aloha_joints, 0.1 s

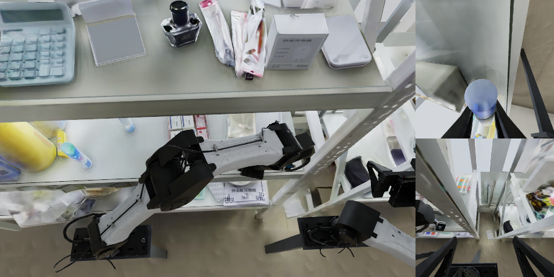R joints 52 9 53 -91 42 34, 109 -356 238, 84 -1 -54, 0 -100 2, 95. L joints -70 135 110 -73 -25 29, 213 -60 42, 35 27 -90, -93 24 -29, 34. Camera -66 55 763, 44 -2 -90, -5 -100 0
[-1.217, 2.352, 1.920, -1.281, -0.436, 0.515, 0.36, 0.910, 0.152, 0.919, -1.583, 0.738, 0.593, 1.00]

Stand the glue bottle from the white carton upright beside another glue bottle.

[-1.185, 2.156, 1.659, -1.216, -0.555, 0.264, 0.00, 0.910, 0.152, 0.919, -1.583, 0.738, 0.593, 1.00]
